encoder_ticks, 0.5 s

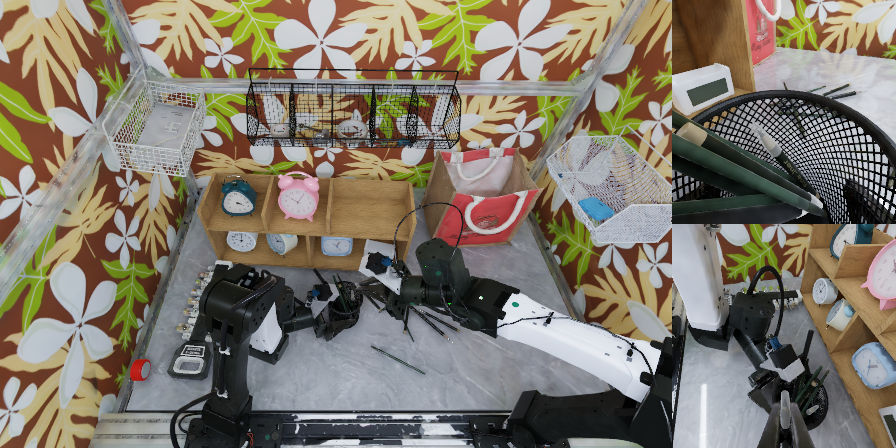R joints 47 75 56 -10 -19 -17, 234 33 230, 30 83 -47, 95 -30 8, 6. L joints -20 117 20 81 48 12, 282 66 47, 34 -92 -19, -94 -35 1, 83. Camera -124 97 872, 64 -1 -77, 0 -100 1
2587,2898,2680,1934,1828,1859,6,1815,3384,2275,2970,2590,2186,83

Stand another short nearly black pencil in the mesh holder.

2599,3054,2633,2294,1907,2002,0,1815,3384,2275,2970,2590,2186,78
